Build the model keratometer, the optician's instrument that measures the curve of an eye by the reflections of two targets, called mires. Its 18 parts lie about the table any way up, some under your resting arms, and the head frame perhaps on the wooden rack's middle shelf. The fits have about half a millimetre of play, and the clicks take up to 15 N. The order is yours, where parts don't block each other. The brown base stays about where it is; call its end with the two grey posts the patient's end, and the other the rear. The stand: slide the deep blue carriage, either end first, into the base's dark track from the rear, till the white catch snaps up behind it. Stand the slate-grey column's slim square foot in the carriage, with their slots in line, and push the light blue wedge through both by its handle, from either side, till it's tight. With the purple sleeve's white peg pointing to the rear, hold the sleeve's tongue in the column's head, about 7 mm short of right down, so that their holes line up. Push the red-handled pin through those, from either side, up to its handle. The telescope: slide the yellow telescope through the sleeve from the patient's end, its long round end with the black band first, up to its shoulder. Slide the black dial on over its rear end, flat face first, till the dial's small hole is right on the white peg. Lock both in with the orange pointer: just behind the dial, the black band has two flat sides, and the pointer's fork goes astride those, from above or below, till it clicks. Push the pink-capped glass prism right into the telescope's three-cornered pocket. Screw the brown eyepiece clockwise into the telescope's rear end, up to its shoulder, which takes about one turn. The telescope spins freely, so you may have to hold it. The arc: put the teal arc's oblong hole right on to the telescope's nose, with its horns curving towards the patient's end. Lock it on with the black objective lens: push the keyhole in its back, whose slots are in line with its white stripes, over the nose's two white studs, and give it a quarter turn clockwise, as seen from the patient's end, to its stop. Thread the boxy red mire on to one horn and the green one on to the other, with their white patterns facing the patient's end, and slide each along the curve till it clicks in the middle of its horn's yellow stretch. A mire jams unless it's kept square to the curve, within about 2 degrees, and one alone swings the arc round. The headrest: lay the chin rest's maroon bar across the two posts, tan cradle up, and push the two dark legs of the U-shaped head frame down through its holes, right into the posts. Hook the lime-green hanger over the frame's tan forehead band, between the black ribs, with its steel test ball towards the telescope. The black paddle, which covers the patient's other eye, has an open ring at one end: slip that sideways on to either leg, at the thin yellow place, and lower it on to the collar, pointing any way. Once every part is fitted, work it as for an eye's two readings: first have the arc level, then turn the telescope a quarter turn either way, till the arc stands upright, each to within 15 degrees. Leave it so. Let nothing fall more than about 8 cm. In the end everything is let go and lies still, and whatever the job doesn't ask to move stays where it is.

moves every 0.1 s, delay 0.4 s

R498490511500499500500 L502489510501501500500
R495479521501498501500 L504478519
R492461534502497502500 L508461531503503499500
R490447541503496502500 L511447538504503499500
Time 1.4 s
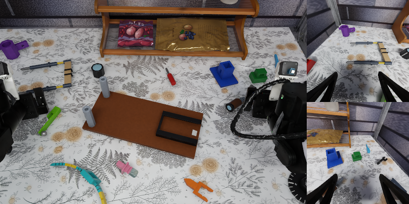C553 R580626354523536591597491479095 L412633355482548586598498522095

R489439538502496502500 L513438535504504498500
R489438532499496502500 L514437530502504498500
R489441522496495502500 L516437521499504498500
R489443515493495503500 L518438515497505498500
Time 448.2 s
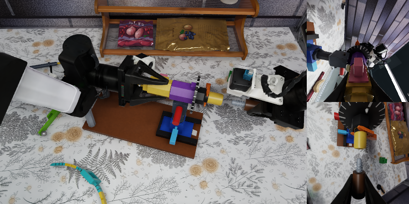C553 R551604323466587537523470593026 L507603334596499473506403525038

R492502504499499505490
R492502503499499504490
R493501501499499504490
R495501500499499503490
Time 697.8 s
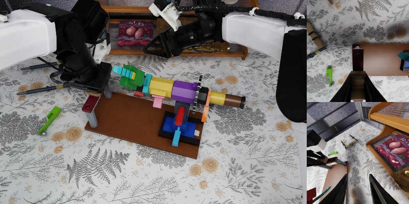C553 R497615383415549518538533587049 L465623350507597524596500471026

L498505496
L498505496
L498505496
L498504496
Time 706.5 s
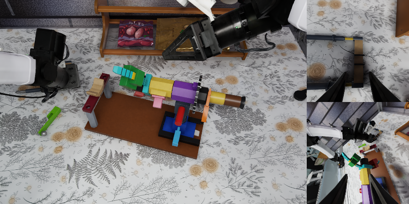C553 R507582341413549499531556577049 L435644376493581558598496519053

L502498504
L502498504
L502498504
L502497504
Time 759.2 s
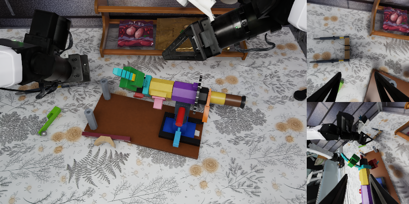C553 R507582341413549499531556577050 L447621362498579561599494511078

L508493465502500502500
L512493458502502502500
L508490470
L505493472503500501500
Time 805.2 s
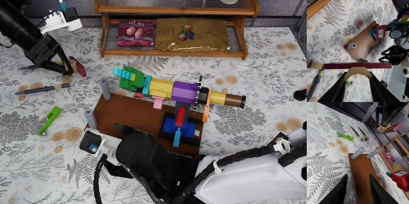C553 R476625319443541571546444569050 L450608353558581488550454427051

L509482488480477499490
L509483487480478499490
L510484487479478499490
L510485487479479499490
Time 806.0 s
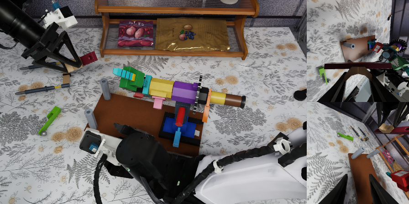C553 R476625319443541571546444569050 L454605353563577488572436474051

L503491486492495499490
L503491486494498500490
L502491487495499500490
L502490488496499500490
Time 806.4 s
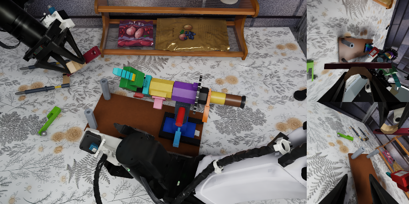C553 R476625319443541571546444569050 L455604353566575488575434495051

L502490488496500500490
L501491488497500500490
L500494489496500500490
L500498490495500500490
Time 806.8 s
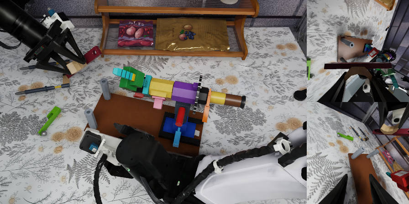C553 R476625319443541571546444569050 L456604352566574488575433501051

L499501491494500500490
L499502491494500500490
L499502491494500500490
L499502491494500500490
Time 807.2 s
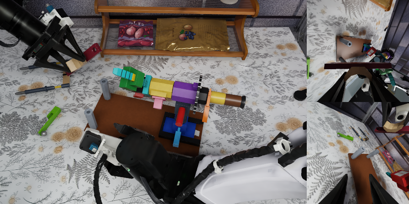C553 R476625319443541571546444569050 L456601352566574489574433500051

L499501491494500500490
L499501491495500500490
L499501491495500500490
L499501492495500500490
L500499493496500500490
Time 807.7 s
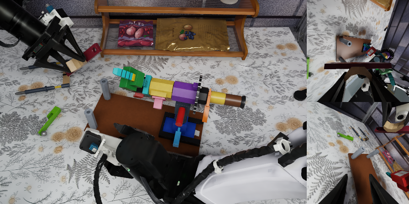C553 R476625319443541571546444569050 L456601351567574489574433500051

L500499493496500500490
L500498493496500500490
L499499493496500500490
L500499493496500500490
L500499493496500500490
L500499493496500500490
L499499493496500500490
L500499493496500501490
L500499493496500501490
L501499492490495500490
L502500492484489500490
L505500491479485500490
L506501490475482501490
L506503489473481501490
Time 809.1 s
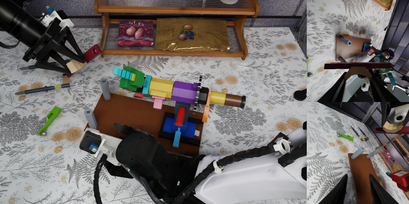C553 R476625319443541571546444569050 L457602351567573488574433501051

L507504488471481501490
L508506488470481500490
L508507487469481500490
L508509486468481501490
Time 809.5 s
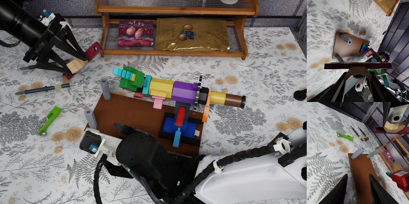C553 R476625319443541571546444569050 L457601351568572488573434518051

L508509487467481501490
L508509487467481501490
L508510487467482501490
L507511487467482501490
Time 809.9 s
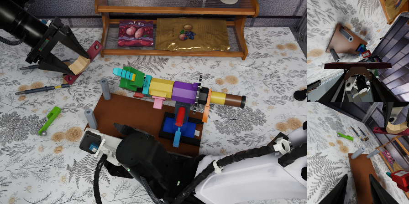C553 R476625319443541571546444569050 L459601350571569487567439543051

L508510487467483501490
L508510488468483502490
L508510490469484502490
L507511491470484501490
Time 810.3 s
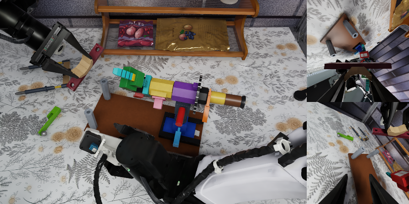C553 R476625319443541571546444569050 L461601349574566485557451566051

L507512493471485501490
L506514494472485501490
L507515496474486501490
L507520497477488501490
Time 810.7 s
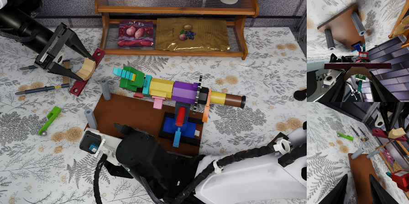C553 R476625319443541571546444569050 L463602348576562482546467582051

L506524500481490500490
L505524503486492500490
L504524506492494500490
L503522509498496500490
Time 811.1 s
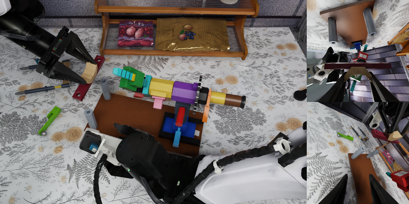C553 R476625319443541571546444569050 L464604346579558480534486593051

L503522511
L503522514505499500490
L503523517507499500490
L503524518508499500490
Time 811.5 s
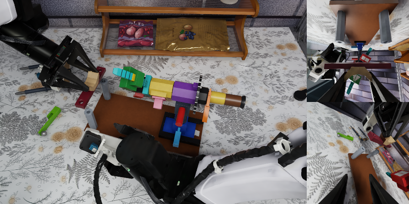C553 R476625319443541571546444569050 L465607344580555475528503596051

L503525519508499500490
L503523520509499500490
L503520521510499500490
L503518520510500500490
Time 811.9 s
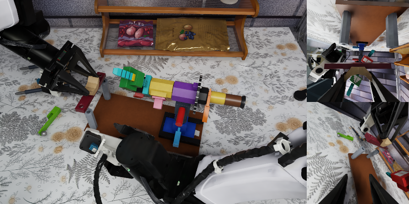C553 R476625319443541571546444569050 L465609342580553473527508596051

L503518520510500500490
L503517520510500500490
L503516519510500500490
L502512518510500500490
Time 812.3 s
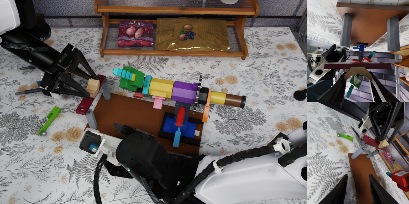C553 R476625319443541571546444569050 L465611342580553473527509596051

L501508515509500500490
L500506513508500500490
L500504510507500500490
L500502507505500500490
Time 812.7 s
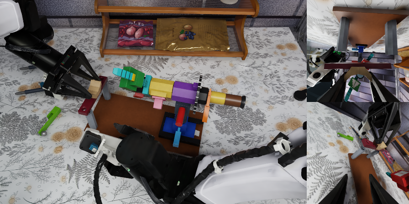C553 R476625319443541571546444569050 L466613343580554473527508596051

L500501504503500500490
hold
hold
hold
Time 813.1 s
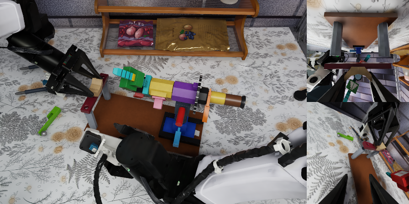C553 R476625319443541571546444569050 L466615346580555477526502596051

hold
hold
hold
hold
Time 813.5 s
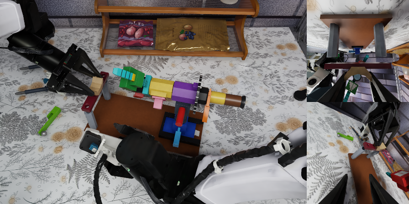C553 R476625319443541571546444569050 L466615347580555478526500596051

hold
L498503499
L497506500500500502490
L496509500
L495510501501499503490
L495510502501499503490
L496509502501500503490
L497507503502500502490
L497507503
L497506503
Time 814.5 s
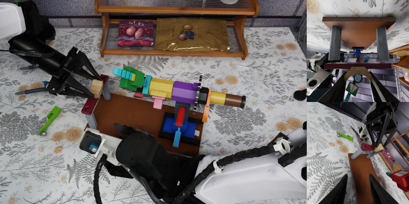C553 R476625319443541571546444569050 L466617346580555477526502596051

L497506502
L497506502
L497506502
L497506502
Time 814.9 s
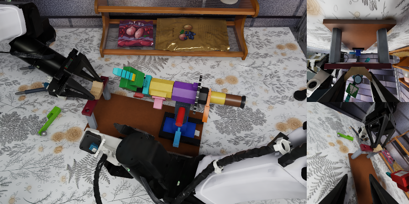C553 R476625319443541571546444569050 L466618346580556477526502597051

L497506502
L496506501501500503490
L496505501501500503490
L497505501
L497504501
L497504501
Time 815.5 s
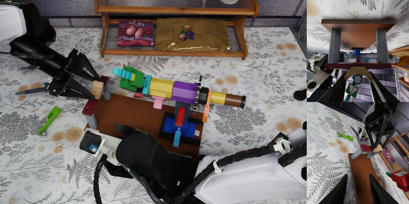C553 R476625319443541571546444569050 L466618346580555478526501597051

L497504500
L497504500
L497504500
L497504500
L497504500
L497504500
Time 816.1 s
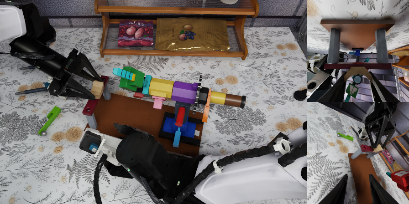C553 R476625319443541571546444569050 L466618346580555478526501597051

L497504500
L497504500
L497504500
L497504500
L497504500
L497504500
L497502500
L497500500
L497500500
L497500500
L497500500
L497500500
L497500500
L497500500
L497500500
L498500500
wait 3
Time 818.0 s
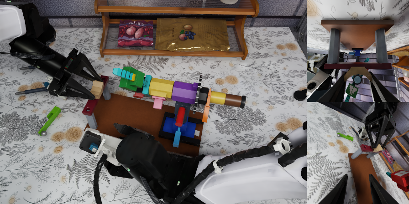C553 R476625319443541571546444569050 L466618347580556478526501597051

hold
hold
hold
hold
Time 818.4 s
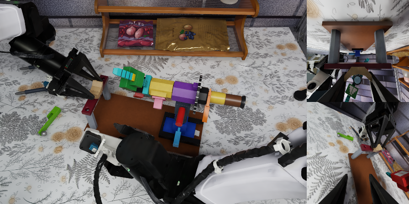C553 R476625319443541571546444569050 L465618347579557478526501597051

L499500499499500500528
L499500499499500500528
L500500499499500499524
L508492500499499493500
L510491500499500492500
L510491500499500493500
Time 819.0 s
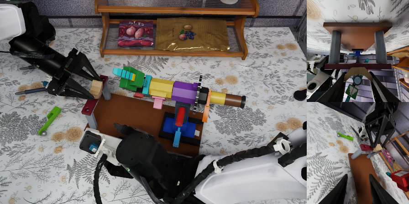C553 R476625319443541571546444569050 L464620347577560478526502596065

L510492500499499493500
L508492501500499493500
L507492502501499494500
L506494502501500495500
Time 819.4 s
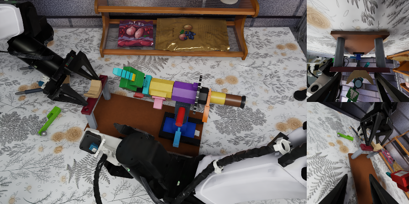C553 R476625319443541571546444569050 L462621346575562478526503596077

L504496501500500497500
L503498501
L501499501
L500499500
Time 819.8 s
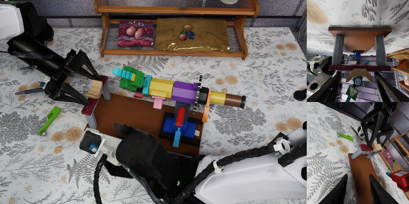C553 R476625319443541571546444569050 L464619346577559478526503597077

hold
hold
hold
hold
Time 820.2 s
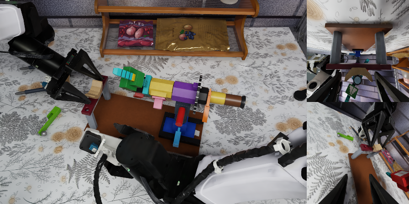C553 R476625319443541571546444569050 L464619347579557478526502597077

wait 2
L500497500
L500493500
L500487500
L500483500
L491482501
L482482502
L477480504504501502500
L472481505507502503500
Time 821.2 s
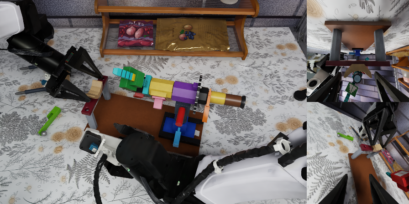C553 R476625319443541571546444569050 L464617347579557478526502597077

L476484498511506507478
L480485490512510510478
L484490483512512513487
L484488482515513514500
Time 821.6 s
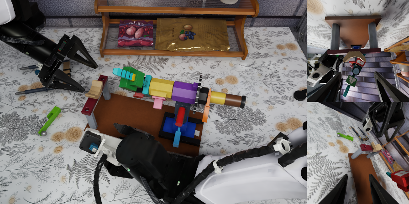C553 R476625319443541571546444569050 L461610350579558481526496597077

L484489484517513515500
L484493488519513515500
L485502493519513516500
L485509500521513516500
